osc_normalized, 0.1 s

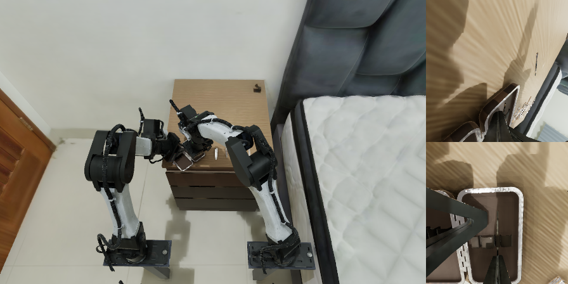R 378 60 500, 15 14 -98, 64 -77 -1, 1. L 402 108 496, 42 -63 -65, 48 -46 75, 0. Camera -157 -20 1374, 56 1 -83, 2 -100 0

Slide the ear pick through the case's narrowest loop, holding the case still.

[0.000, 0.000, 0.000, 0.000, 0.000, 0.000, 1.00, 0.000, 0.000, 0.000, 0.000, 0.000, 0.000, 1.00]
